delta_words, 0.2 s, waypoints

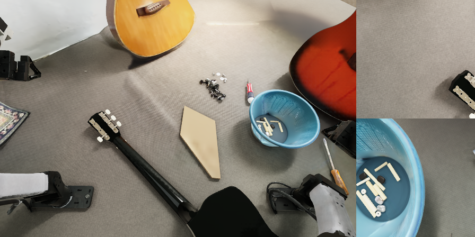R 464 533 238, 2 84 54, 79 32 -52, 43. L -438 395 365, -1 88 48, 100 2 -2, 92. Camera 707, 0 87 49, 100 0 0

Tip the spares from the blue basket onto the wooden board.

R right 1 down 6 away 2 open 1 L right 0 tipaway 0
